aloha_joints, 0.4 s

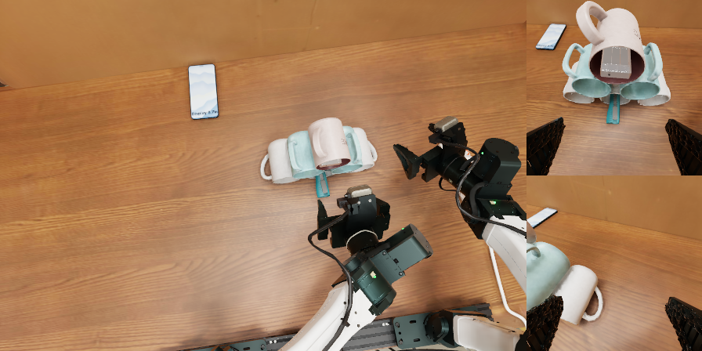R joints -11 90 45 10 -29 -19, 423 -254 157, 80 33 -50, 38 -92 -1, 96. L joints -61 102 74 -32 -45 -50, 304 -57 187, 80 3 -60, 4 -100 0, 97. Camera 225 124 957, 20 -3 -98, -15 -99 0
[-1.069, 1.774, 1.293, -0.561, -0.791, -0.877, 1.00, -0.196, 1.566, 0.780, 0.175, -0.509, -0.325, 0.99]

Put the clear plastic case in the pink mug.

done
